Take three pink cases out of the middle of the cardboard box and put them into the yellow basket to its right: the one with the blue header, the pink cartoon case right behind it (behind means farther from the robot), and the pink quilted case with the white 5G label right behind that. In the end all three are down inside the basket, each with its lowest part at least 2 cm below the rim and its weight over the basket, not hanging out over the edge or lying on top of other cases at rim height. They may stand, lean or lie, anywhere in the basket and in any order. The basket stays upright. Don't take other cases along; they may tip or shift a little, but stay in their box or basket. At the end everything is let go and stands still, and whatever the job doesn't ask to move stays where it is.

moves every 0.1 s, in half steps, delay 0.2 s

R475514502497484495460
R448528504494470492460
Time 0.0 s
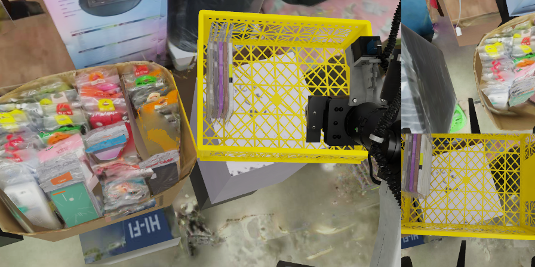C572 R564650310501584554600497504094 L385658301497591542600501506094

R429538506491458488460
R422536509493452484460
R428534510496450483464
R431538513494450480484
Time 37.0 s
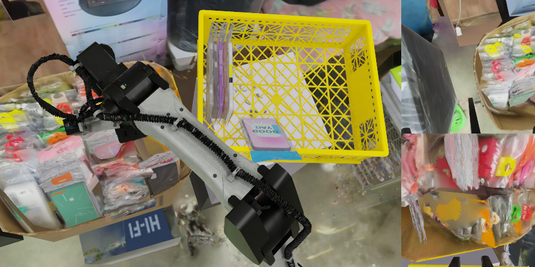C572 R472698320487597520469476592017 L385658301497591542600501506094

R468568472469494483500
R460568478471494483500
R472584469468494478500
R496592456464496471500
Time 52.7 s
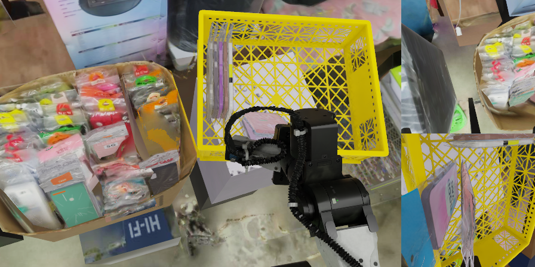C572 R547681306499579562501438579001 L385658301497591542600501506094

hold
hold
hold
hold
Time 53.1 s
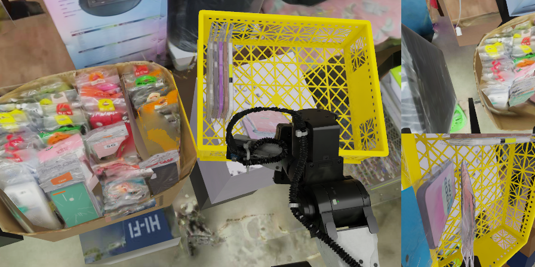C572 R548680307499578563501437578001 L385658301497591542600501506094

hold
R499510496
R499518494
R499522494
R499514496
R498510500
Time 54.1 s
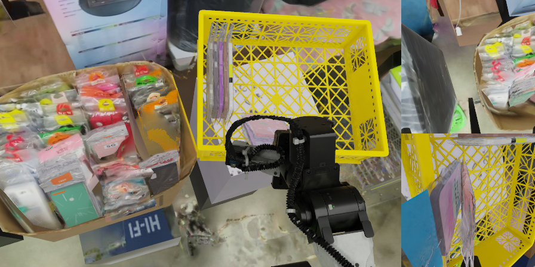C572 R548685305499578563501437578001 L385658301497591542600501506094

R499512496498500500517
R499508496496500499517
R499506498496500499512
R499504498
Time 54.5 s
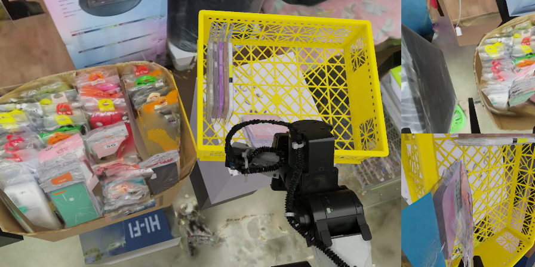C572 R548686305498577563501437577016 L385658301497591542600501506094

R499506498
R499506498
R499506498
R499506498
R499506498
R499506498
R500504498
R500504498
R500504498
R500504498
R501504496
R500504498
R500504498
R501504496
R500504498
R500504498
R500504498
R500504498
R500504498
R500504498
R501502496
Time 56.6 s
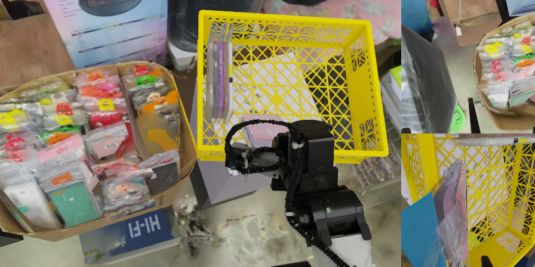C572 R548686305499577563501437577017 L385658301497591542600501506094

hold
hold
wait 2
R495476478
R491452461498500500500
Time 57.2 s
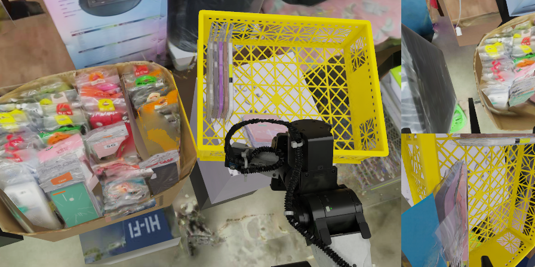C572 R548687305498578563501437578017 L385658301497591542600501506094

R465444467492496498500
R443442481490494498500
R457466490488498497500
R457492500483502494500
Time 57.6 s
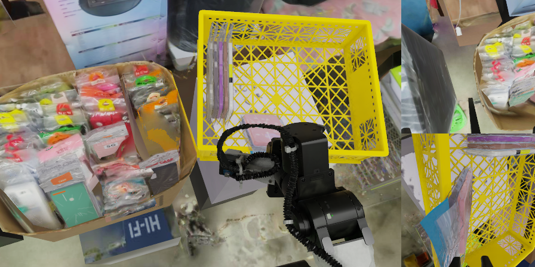C572 R541679300494579561496439579017 L385658301497591542600501506094

R454504506479502493500
R435496514481498494500
R430490519482496496500
R430492521483496494500
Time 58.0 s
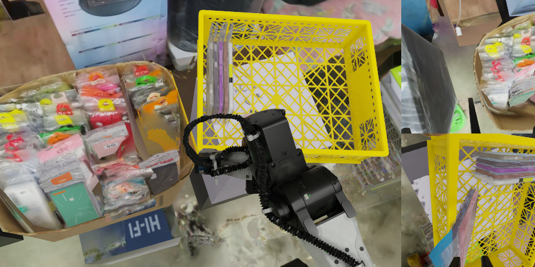C572 R530681301494587550490450586017 L385658301497591542600501506094

R430496519481496494500
R428502516481496494500
R429508514481496494500
R431512513481494495500
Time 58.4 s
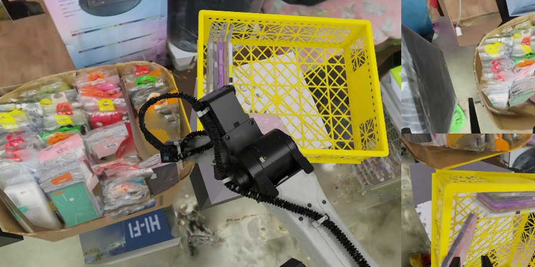C572 R516681305493591541485459590017 L385658301497591542600501506094

R431522513481494495500
R432530511480494497500
R430536508482492500500
R426540508480492499500
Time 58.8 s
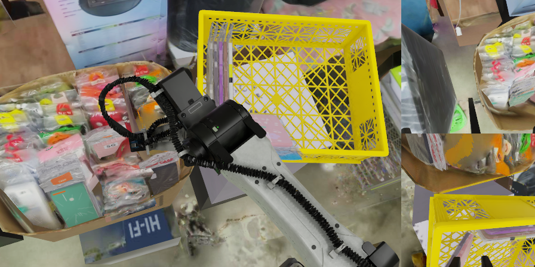C572 R504685309495594534480466592017 L385658301497591542600501506094

R424540509481492502500
R422538511481492502500
R422540509481492502500
R422542509479490501500
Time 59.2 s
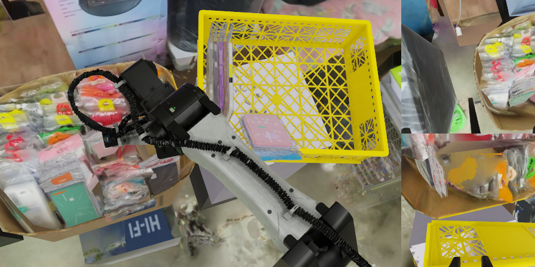C572 R492692312495596526475474593017 L385658301497591542600501506094

R424544507479490501500
R427546504478490499500
R428546502478490499500
R428546500476490497500
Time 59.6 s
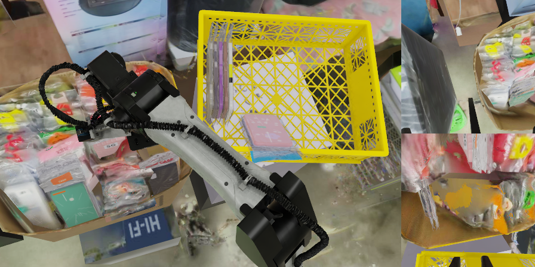C572 R480698316493598520471479594017 L385658301497591542600501506094

R431552498474490496500
R435556495473490494500
R453552489473490492500
R473558483472492487500
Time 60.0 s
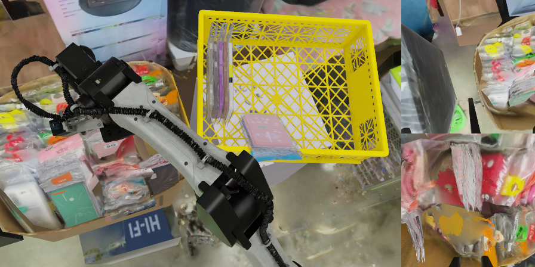C572 R466705320491599514467484593017 L385658301497591542600501506094

R491560477473494485500
R502552474475494486500
R511552472478496487500
R513546472482496490500
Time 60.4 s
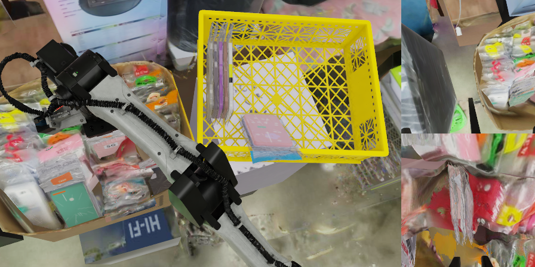C572 R460713321494600507466491594017 L385658301497591542600501506094

R512540476485496492500
R509544478487496495500
R504538482490496498500
R498528489493496503500
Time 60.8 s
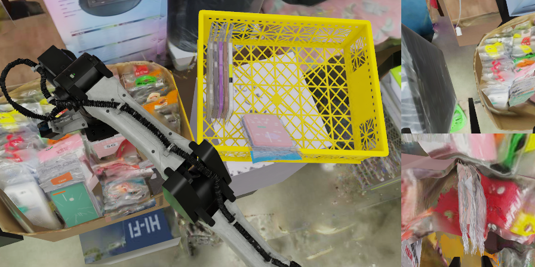C572 R461717319498600503465497594017 L385658301497591542600501506094

R494510492497496505500
R493504494497496505500
R494502492497496505500
R496500493497496505500
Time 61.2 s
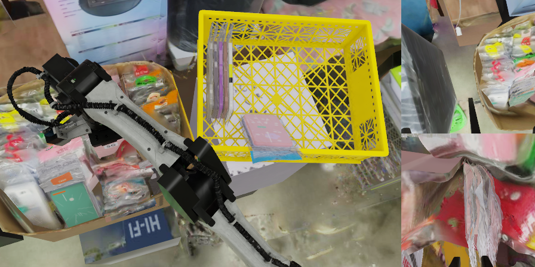C572 R462724319500600501465500594017 L385658301497591542600501506094

R498502489495496503500
R496496491497496505500
R496490491497496505500
R498488489495496503500
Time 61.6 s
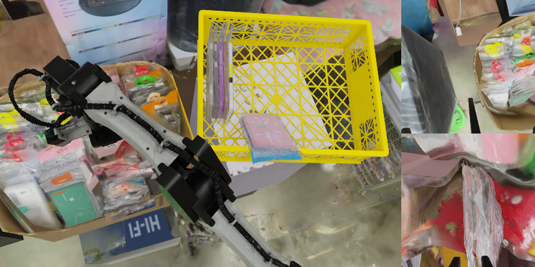C572 R462726319500600501465499594017 L385658301497591542600501506094

R496482491497496505500
R496482491497496505500
R496482491497496505500
R496482491497496505500
R498482489497496505500
R498482491497496503500
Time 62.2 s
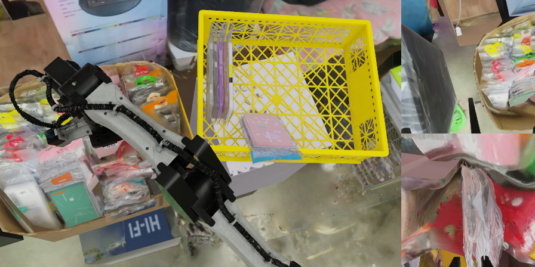C572 R462726319500600501465499594017 L385658301497591542600501506094

R498482491
R497480495
R497480495
R497480495
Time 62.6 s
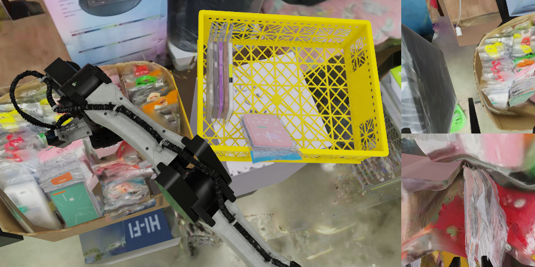C572 R462727318500600500465500594017 L385658301497591542600501506094

R497480495
R497480495
R497480495
R499480496
R499480496
R499480498
R500482498
R500482498
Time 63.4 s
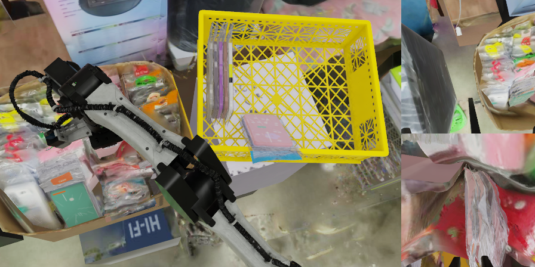C572 R462726318499600499465500594017 L385658301497591542600501506094

R500482498
R501482496
R500482498
R500482498
R501490496
R501496496
R501496496
R501504496
R500508498
R500512498
R499512498
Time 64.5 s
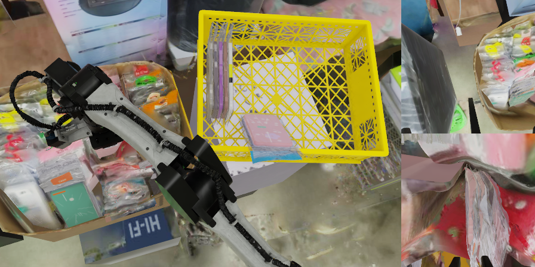C572 R462727318499600499465501594017 L385658301497591542600501506094

R498512500
R496512499
R496506501
R498508500
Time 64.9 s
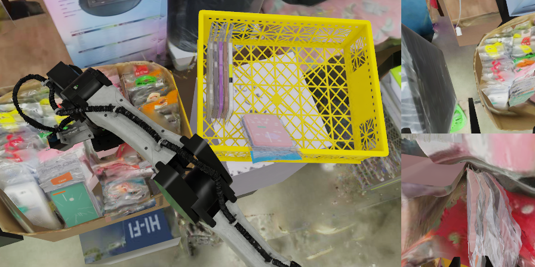C572 R462730317500600499465501594017 L385658301497591542600501506094

R498510500
R498516500
R498510500
R496506501
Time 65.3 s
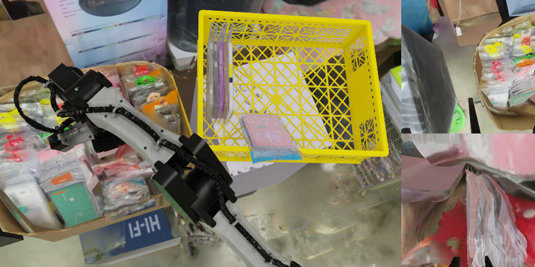C572 R462732317500600499465501593017 L385658301497591542600501506094

R496502501
hold
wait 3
R498500501501498502483
R498500501500498502482
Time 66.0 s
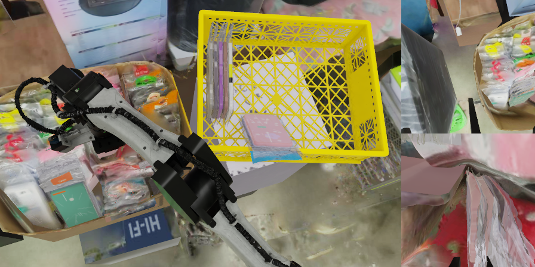C572 R462733317499600499464501593017 L385658301497591542600501506094

R500498500500500502495
hold
hold
hold
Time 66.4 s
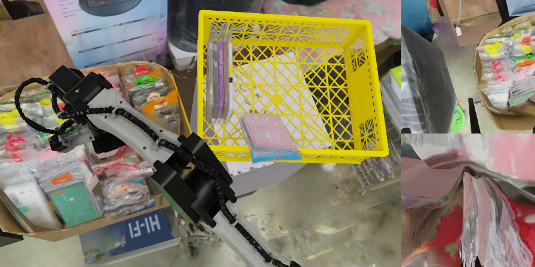C572 R462733317499600499464500593001 L385658301497591542600501506094

R504462493501500502499
R506426483
R509392478505500503499
R514374468508500502499
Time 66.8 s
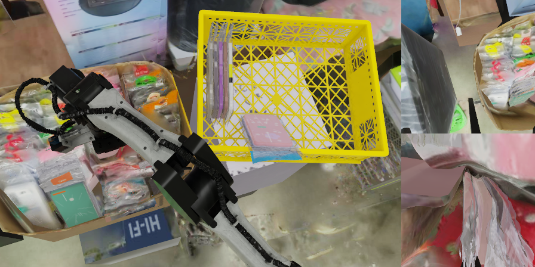C572 R462732317498600500464500593001 L385658301497591542600501506094

R521368462510500500499
R528372457513502499499
R538378453517504498499
R536378451521506499499
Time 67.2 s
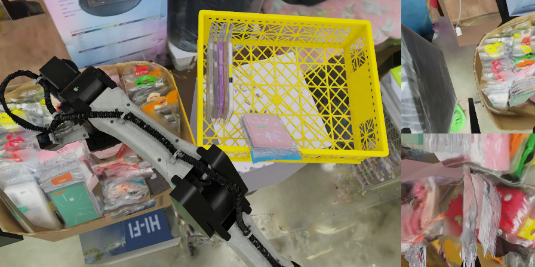C572 R461709313491599507461490592001 L385658301497591542600501506094

R538376449527508500499
R538378451530510503499
R549382458534514504499
R561388469534518502499
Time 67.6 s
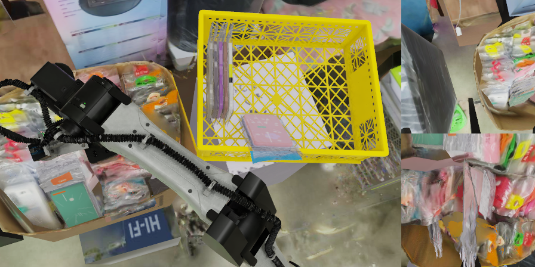C572 R464687303484597518461477589001 L385658301497591542600501506094

R585400489535524498499
R602408503536528496499
R620420514533530491499
R627422519533532491499
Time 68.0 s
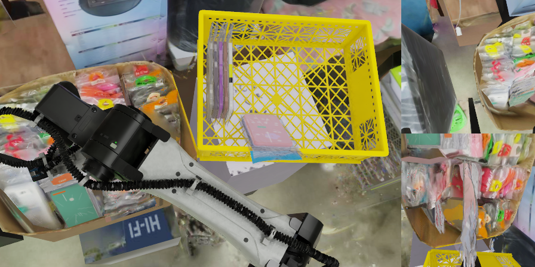C572 R473668297479592534466461586001 L385658301497591542600501506094

R621438526529530490499
R614452529525530489499
R607462533521528488499
R578478528515522489499
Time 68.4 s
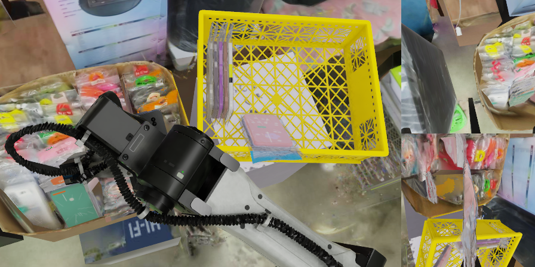C572 R486657296480587546473450582001 L385658301497591542600501506094

R578480528515520489499
R584480528517520490499
R598474529519522488499
R576474526517518490499
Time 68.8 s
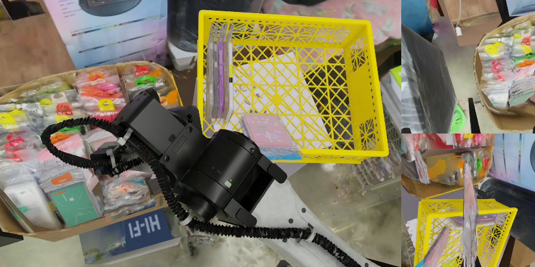C572 R499652298485584553480445581001 L385658301497591542600501506094

R576476526517516490499
R584484528515516489499
R599486531515520487499
R573482529516516491499
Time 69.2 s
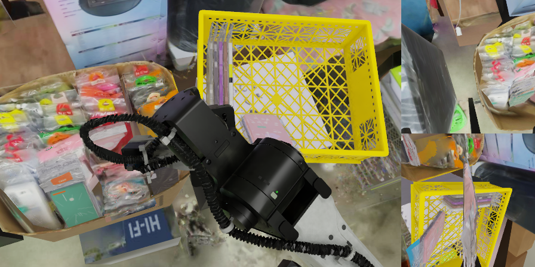C572 R510649299489581558484441579001 L385658301497591542600501506094

R569484530516514493499
R571492537516514493499
R589498543516518493499
R585506540515516497499
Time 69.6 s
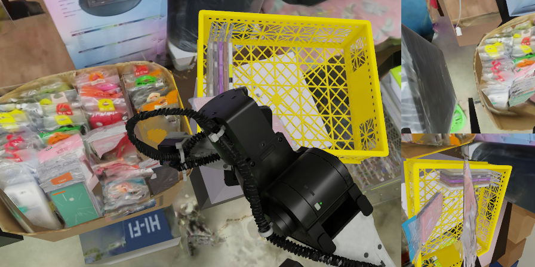C572 R524648301495579562488438578001 L385658301497591542600501506094

R577514538515512499499
R567522540512508501499
R554536543512504503499
R543546547509502504499
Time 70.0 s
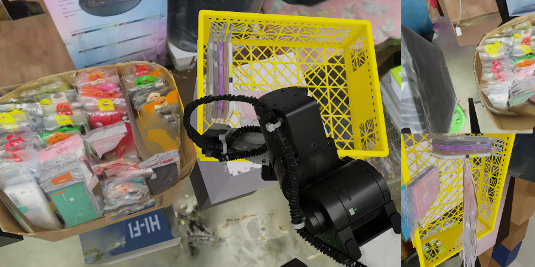C572 R539652303503577564495436577001 L385658301497591542600501506094

R536550547509502506499
R524554547509500506499
R516556545508500508499
R509540541509498506499
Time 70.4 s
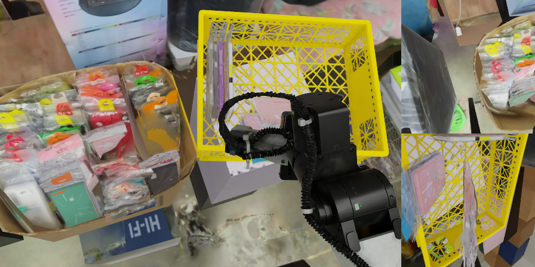C572 R547663305504578562498438578001 L385658301497591542600501506094

R505532540509500506499
R501526539511500507499
R501530533509502506499
R503516530507504504499
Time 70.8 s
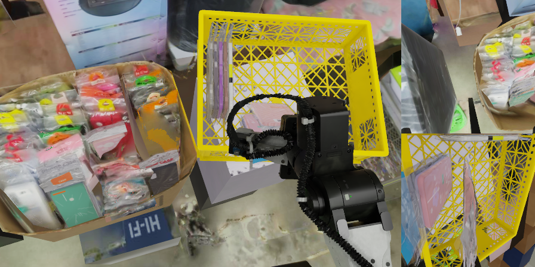C572 R548673307500579561498439579001 L385658301497591542600501506094

R503508530508504502499
R505506530510504502499
R506514526505504503499
R507516524505504503499
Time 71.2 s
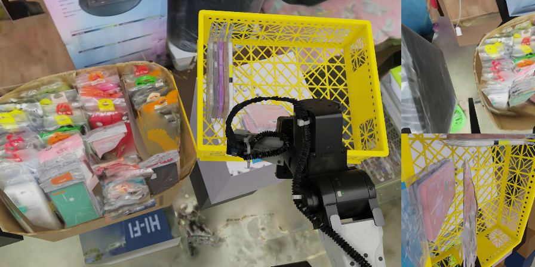C572 R547677308499579561498439579001 L385658301497591542600501506094

R507510524506504501499
R505510524506504501499
R507508524506506501499
R507506524506506501499
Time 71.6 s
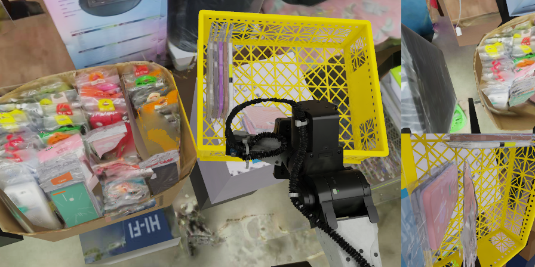C572 R547680308498580561499439580001 L385658301497591542600501506094

R507502522506506501499
R507498522506504501499
R508496520506504501499
R508496520504506501499
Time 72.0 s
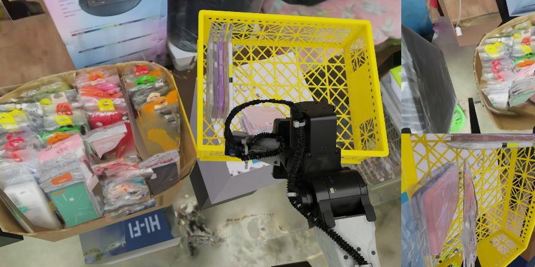C572 R547681309498579561499439579001 L385658301497591542600501506094

R508496518504506501499
R508496518504506501499
R508496518504506501499
R508496518504506501499
R508496518504506501499
R508496518504506501499
R508496518504506501499
R506498518504504501499
R505500515
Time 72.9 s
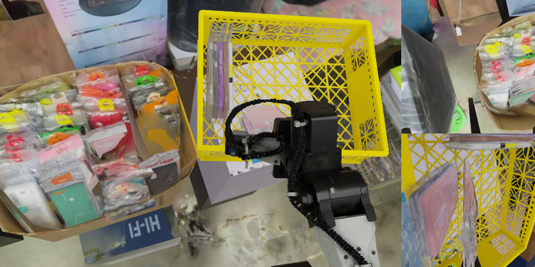C572 R547681309498579562499438579001 L385658301497591542600501506094

R502500511
R501500506
R501502504
R501502504
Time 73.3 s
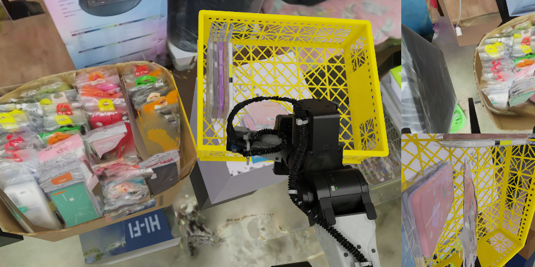C572 R548681311498578563500437578001 L385658301497591542600501506094

R501502504
R501502504
R501502504
R501502504
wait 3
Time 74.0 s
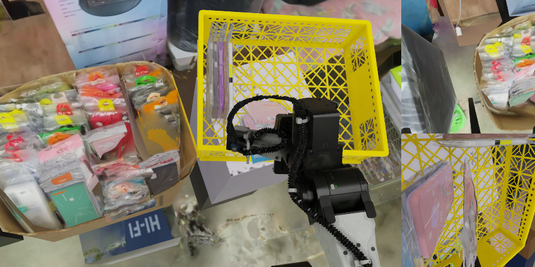C572 R548681311498578562500438578001 L385658301497591542600501506094

hold
R499508496
R499516494
R500524492
R500520492
R500512492
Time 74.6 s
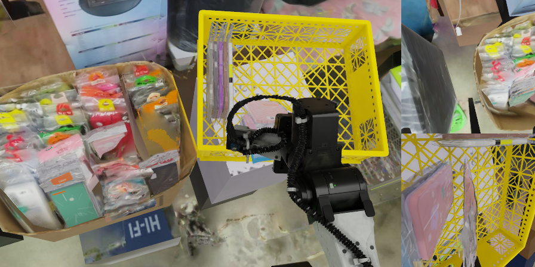C572 R548683311498579562500438579001 L385658301497591542600501506094

R500508492
R500512490
R498514489
R498510491
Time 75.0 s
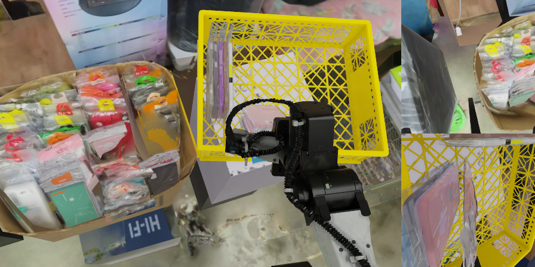C572 R548686310498579561500439579001 L385658301497591542600501506094

R499504494504502501517
R499498494504502501517
R499498494502502500513
R498500491
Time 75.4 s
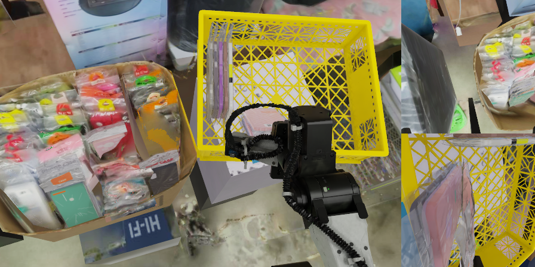C572 R548688310498579562500438579010 L385658301497591542600501506094

R500500492
R500500492
R502500492
R500500492
R500500492
R500500492
R500500492
R502500492
R502500492
R502502492
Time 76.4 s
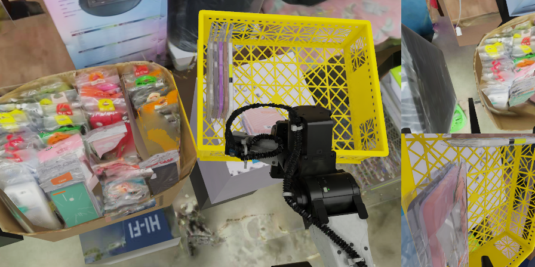C572 R548687310498578562501438578017 L385658301497591542600501506094

R502502492
R502502492
R502502492
R502502492
R502502492
R502502492
R502502492
R501502494
R501502494
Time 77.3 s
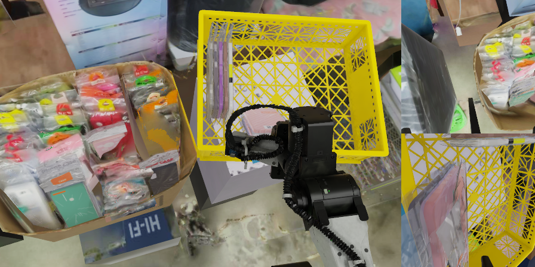C572 R548687310498578563501437578017 L385658301497591542600501506094

R501502494
R501502494
R501502494
R501504494
R501504494
R501504496
R499504496
R499504496
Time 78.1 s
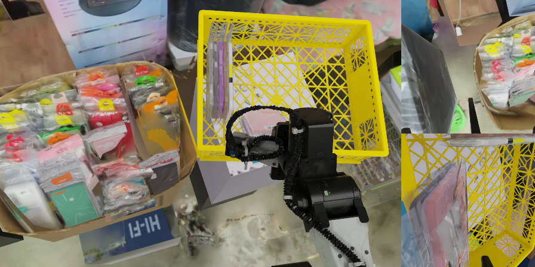C572 R548687310498578563502437578017 L385658301497591542600501506094

R499480479
R499458461
R499430451
R501408451
R504396456499500498532
R505402454495502497532
